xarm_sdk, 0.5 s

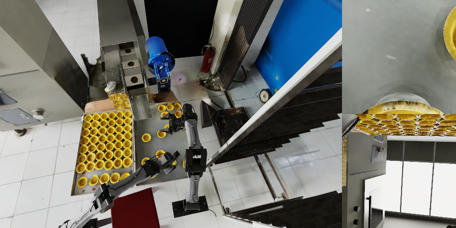R 470 -234 198, 21 92 -33, -98 20 -6, 76. L 268 -263 28, 24 -52 -82, -91 -42 0, 60. Camera 45 -217 1062, 49 -9 -87, -18 -98 0
right.set_servo_cartesian([470.3, -234.1, 198.4, -169.1, 70.3, -91.6])
right.set_gripper_position(704)
left.set_servo_cartesian([267.6, -262.7, 28.1, 179.8, -34.8, -65.1])
left.set_gripper_position(555)

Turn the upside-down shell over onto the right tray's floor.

right.set_servo_cartesian([470.4, -234.1, 198.6, -169.0, 70.3, -91.5])
right.set_gripper_position(707)
left.set_servo_cartesian([270.8, -269.5, 26.4, 179.5, -35.4, -65.0])
left.set_gripper_position(540)
